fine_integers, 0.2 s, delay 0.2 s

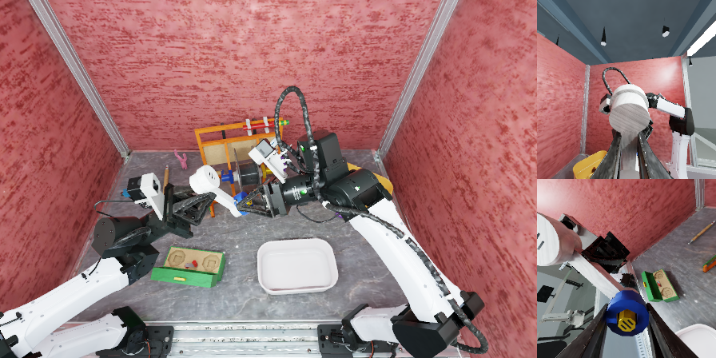R 188 -18 415, -3 94 -34, 75 -20 -62, 46. L 176 49 468, 16 -82 55, -98 -18 1, 18. Camera -131 -60 883, 63 -1 -77, -1 -100 0
18792,-1764,41527,-17745,-8308,-5433,4570,17585,4938,46788,8668,-7076,15872,1800

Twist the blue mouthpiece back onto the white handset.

19157,-1612,41292,-17881,-8178,-5500,3314,18044,4806,46588,8946,-6913,15797,288
